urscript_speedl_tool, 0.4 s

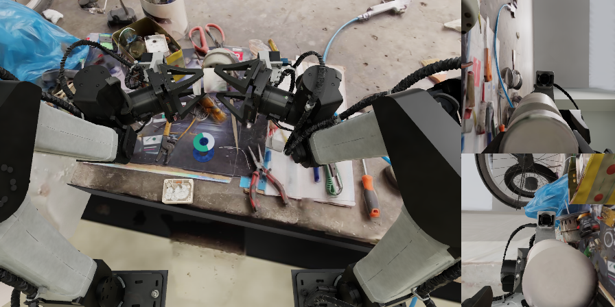R -19 385 323, -92 -2 40, -1 100 4, 76. L -66 397 334, 90 0 43, 0 -100 0, 52. Camera 558, 0 91 41, 100 0 0

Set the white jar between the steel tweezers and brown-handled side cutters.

speedl(in_tool([-0.002, 0.000, 0.002, 0.02, -0.02, 0.01]), a=5) # right
rq_move(65) # right
speedl(in_tool([0.000, 0.000, 0.000, 0.00, 0.00, 0.00]), a=5) # left
rq_move(126) # left
